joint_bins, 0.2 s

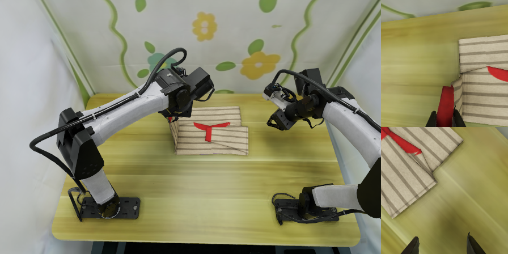R joints 10 75 57 -50 -15 -32, 281 -236 134, 32 32 -89, 70 -71 -1, 44. L joints -50 99 92 -72 -30 -43, 290 115 192, 50 20 -85, -2 -97 -23, 14. Camera -165 33 837, 51 3 -86, 2 -100 -2

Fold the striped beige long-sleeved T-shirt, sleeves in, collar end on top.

121 130 127 127 122 112 123 117 152 153 115 122 118 0
